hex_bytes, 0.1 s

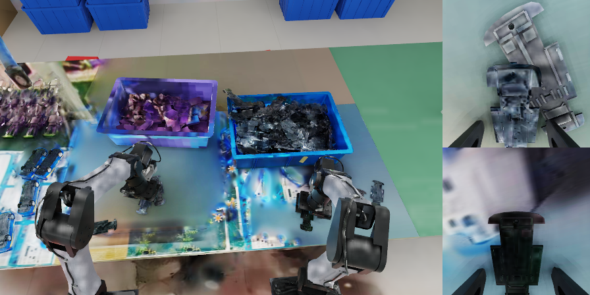R 304 918 346, 0 100 -1, 97 0 -24, 69. L -282 917 407, 2 100 0, 98 -2 -21, 68. Camera 932, -1 83 56, 100 1 0

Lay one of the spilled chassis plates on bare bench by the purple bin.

80080080080080080041880080080080080080044F
